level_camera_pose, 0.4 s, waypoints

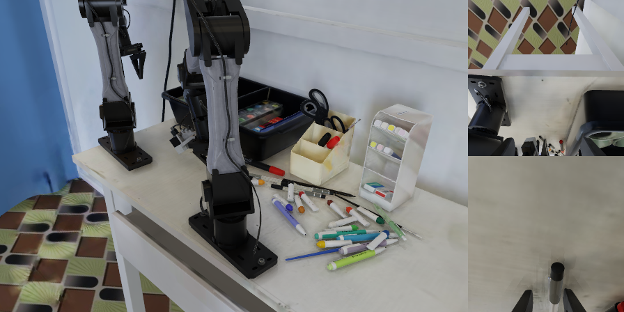R -41 514 844, 22 97 -10, 45 -1 89, 28. L -307 382 1140, 22 95 -23, 70 1 71, 58. Camera 530, 0 50 87, 100 0 0
R490628461522597490545499589028 L423596535522595477570501571058

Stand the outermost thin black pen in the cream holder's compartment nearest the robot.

R490630462523597487545501589020 L423595535522595477570501571059
